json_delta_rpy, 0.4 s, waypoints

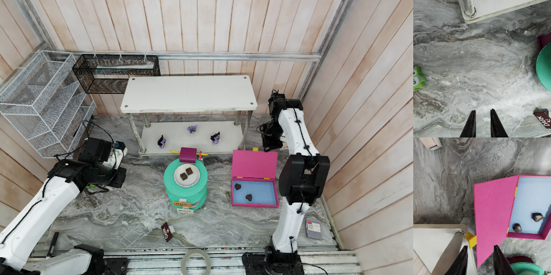R 404 -324 175, 9 4 -100, -99 6 -9, 30. L 268 236 187, 43 -11 -90, -26 -97 0, 15. Camera -118 -57 882, 63 -2 -78, -2 -100 1

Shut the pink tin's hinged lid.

{"right": {"position": {"x": 4.2, "y": -11.6, "z": -6.9}, "rotation": {"roll": -2.2, "pitch": 1.7, "yaw": -0.6}}, "left": {"position": {"x": -0.3, "y": 0.5, "z": 0.7}, "rotation": {"roll": -0.2, "pitch": 0.2, "yaw": 0.0}, "grip": 0.16}}
